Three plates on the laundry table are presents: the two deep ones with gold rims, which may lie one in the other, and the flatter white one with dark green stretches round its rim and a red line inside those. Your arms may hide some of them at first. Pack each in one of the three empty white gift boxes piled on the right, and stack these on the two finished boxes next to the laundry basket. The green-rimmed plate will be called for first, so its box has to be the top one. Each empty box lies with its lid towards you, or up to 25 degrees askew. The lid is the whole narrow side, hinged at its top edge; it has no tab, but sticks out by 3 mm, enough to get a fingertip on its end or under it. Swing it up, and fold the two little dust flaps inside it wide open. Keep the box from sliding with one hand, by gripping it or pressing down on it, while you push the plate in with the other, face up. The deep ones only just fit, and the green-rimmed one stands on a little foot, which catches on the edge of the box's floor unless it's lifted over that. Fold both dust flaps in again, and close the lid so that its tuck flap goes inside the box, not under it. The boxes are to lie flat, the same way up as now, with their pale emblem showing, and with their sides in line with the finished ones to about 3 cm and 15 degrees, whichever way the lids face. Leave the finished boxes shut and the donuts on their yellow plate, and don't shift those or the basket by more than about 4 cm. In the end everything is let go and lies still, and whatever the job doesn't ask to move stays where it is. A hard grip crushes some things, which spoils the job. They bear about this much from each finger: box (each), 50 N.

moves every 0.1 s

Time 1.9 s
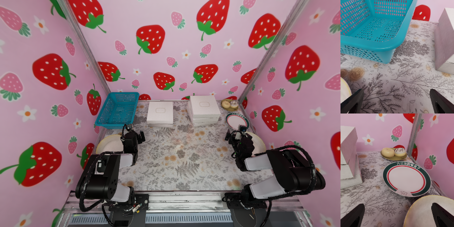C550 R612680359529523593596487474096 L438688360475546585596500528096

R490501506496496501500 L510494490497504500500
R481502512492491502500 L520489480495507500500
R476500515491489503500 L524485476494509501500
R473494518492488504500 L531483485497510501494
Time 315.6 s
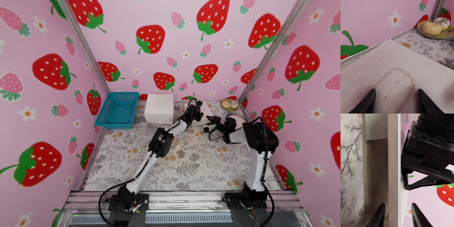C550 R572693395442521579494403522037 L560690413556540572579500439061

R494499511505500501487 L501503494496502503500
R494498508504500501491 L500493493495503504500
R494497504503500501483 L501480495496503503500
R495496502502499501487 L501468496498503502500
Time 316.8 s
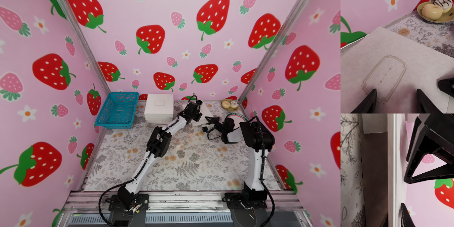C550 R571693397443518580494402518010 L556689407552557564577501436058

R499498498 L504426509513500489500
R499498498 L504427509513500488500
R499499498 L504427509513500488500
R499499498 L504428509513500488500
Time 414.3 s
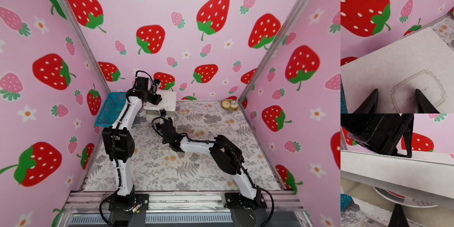C550 R486656376473506596596499527000 L480646405538566564585502447054

R501499505 L497508495496499501500
R501499503 L496508495496499501500
R501500503 L497508495496499501500
R502500502 L497508495496499501500
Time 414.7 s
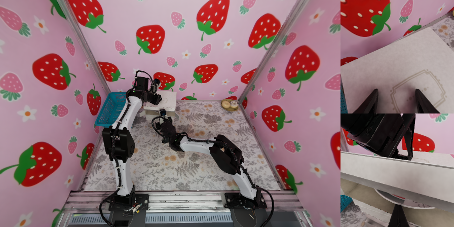C550 R486656377472506596596499528000 L480646405538566564585502447054

R502500502 L496508495496499501500
R502500502 L497508495496499501500
R502500502 L497508495496499501500
R502500502 L497508495496499501500
R502500502 L496508495496499501500
R502500501 L496508495496499501500
R502500501 L497508495496499501500
L496508495496499501500
R502500501 L497508495496499501500
L497508495496499501500
R503500497 L497508495496499501500
R504500494500502500500 L497508495496499501500
R504499489 L497508495496499501500
R504498484 L496508495496499501500
R504495477 L497508495496499501500
R504492471 L497508495496499501500
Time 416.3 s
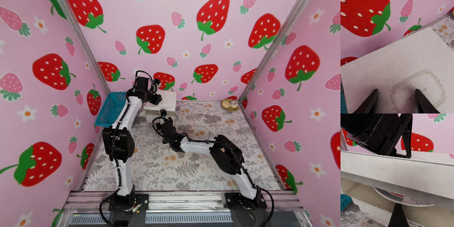C550 R487656376473506596596499527000 L480646405538566564585502447054

R508489461498501499500 L496509494495499501500
R512485452498498500500 L496510493495499501500
R513479454499497501500 L496511492494499501500
R522474461500497504500 L497505493493499502500
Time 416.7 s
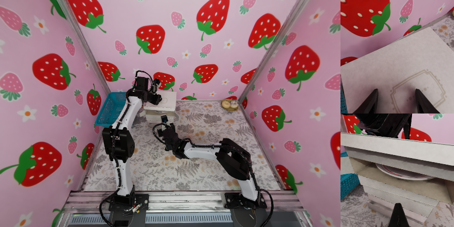C550 R490657365472511595596494529000 L480646405538567564585502447054

R530477468499497505500 L497500493493499502500
R531484472499497505500 L497497493493499502500
R532486477499496505500 L498489493495500501500
R535488482499494505500 L498481493497500500500
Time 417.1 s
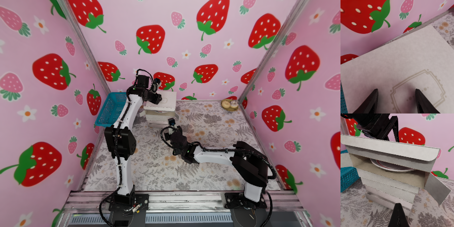C550 R501656358471514595595494530000 L480646405537571561585501447054

R534489485499494505500 L498476494
R535487489499495506500 L498467494502500498500
R534486490499494506500 L498457495505500496500
R531489490499494506500 L498453497508499495500
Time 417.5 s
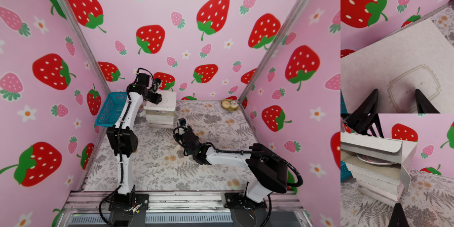C550 R514655357469517594595494532000 L480646402536576555584499446054

R524491505499494505500 L488444495510499495493
R515493518499494504500 L479435493513499494493
R508497518498494503500 L478433495515499494500
R500496520499494502500 L469427499520499494490
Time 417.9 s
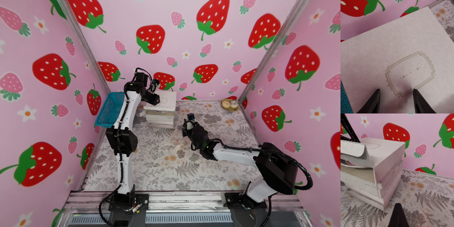C550 R524655365470518594595497532000 L477646398536580548584494447045

R491494509500494502500 L475426504522500494491
R487494502501494502500 L482426505523500495495
R489497495500495502500 L490426505523500496500
R490497494501496502500 L496427507524500496500
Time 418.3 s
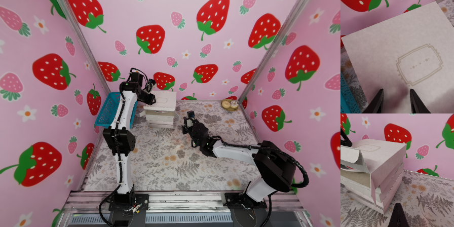C550 R523654367467518593594498534000 L473646397537580547585492448039

R491497495501497501500 L496427508525500496500
R492497495501497501500 L496428509525500496500
R494496508 L485422506527500496500
R496495509 L484430506524500496500
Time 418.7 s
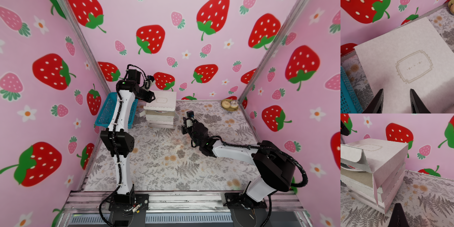C550 R522654368465518592593498536000 L471636397539574555584495447039

R496495511 L484446505519500498500
R500496507501501501500 L478463505518499497491
R500497504 L471472504519499497491
R500498502 L471475503518498497494
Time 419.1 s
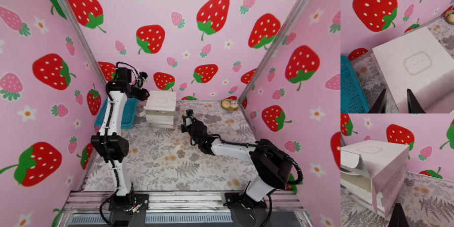C550 R521654370464518592593499536000 L463630394540568561585497448030

R501498501 L467468504524497497489
R501497501 L468471501527498496491
R501497501 L474478500524499496494
R501497501 L474483498526497496489
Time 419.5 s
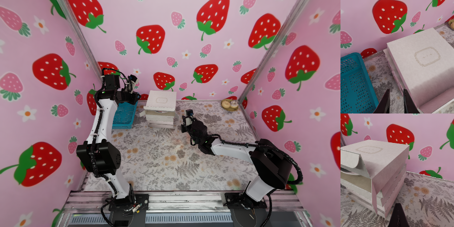C550 R521654370464518592593499536000 L453629390539558571588499452017

R501497501 L478489496527497496491
R501498501 L484494493523497497495
R501498501 L490494495523496496491
L496496495523495496495
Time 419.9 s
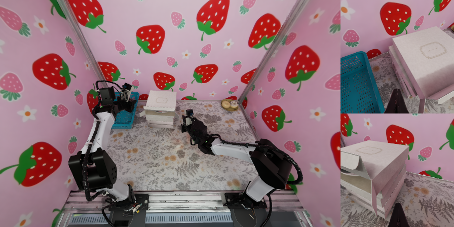C550 R521654370465517592593499536000 L449636385539548578589501455001

L499505490520495495496
L498508493516496496500
L497505498513497497500
L497504501511498499500
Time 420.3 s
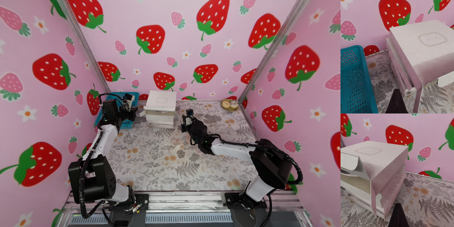C550 R521654370465517592594499535000 L449646380539544581591499458000

L497499501510498499500
L497498500509498500500
L497497500509498500500
L497497500508499500500
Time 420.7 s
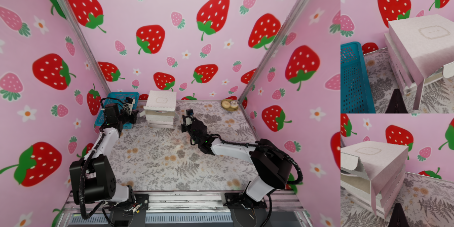C550 R521654370465517592594499535000 L450651378539543582591498458000

L497498501508498500500
L497496501508498500500
L497497501507498500500
L497496501507499500500
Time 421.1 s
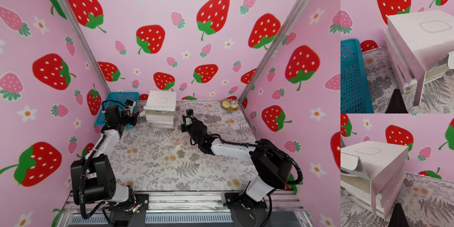C550 R521653370465517592594499535000 L450654378539543582591498458000

L497495501507499500500
L497496501507498500500
L497494501507498500500
L497492502507498500500
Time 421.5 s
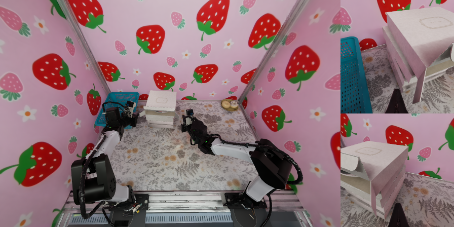C550 R521653370465517592594499535000 L450656377539543581591498458000

L497489503507498500500
L497489503507498500500
L497489503507498500500
L497489503507498500500
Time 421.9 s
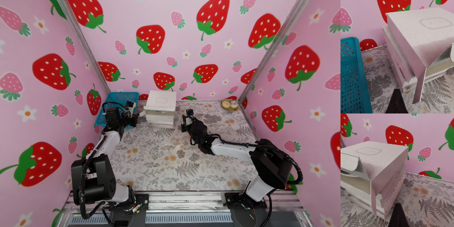C550 R521653370465517592594499535000 L450656377539542582591498458000

L497489503507499501500
L497490504506499501500
L497493503504499501500
L498496502
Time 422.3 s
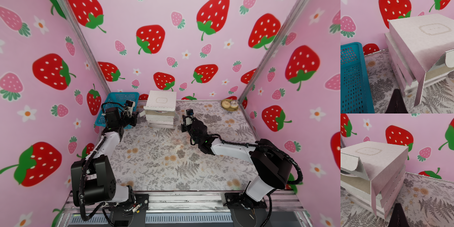C550 R521653370465517592594499535000 L449653378538538584591500459000

hold
hold
hold
hold
R495500501 L503500498499498500500
